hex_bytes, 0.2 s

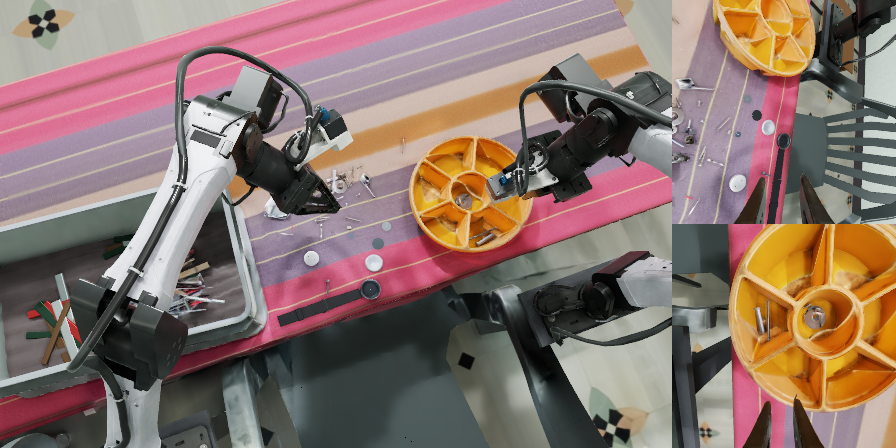R 300 782 260, -22 97 -12, -39 3 92, 14. L -12 741 227, 71 67 -21, 38 -62 -69, 23. Camera 908, 0 97 25, 100 0 0

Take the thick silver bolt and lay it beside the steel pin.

7FD7FF7F5800800800DB580E8067F6805814819C22
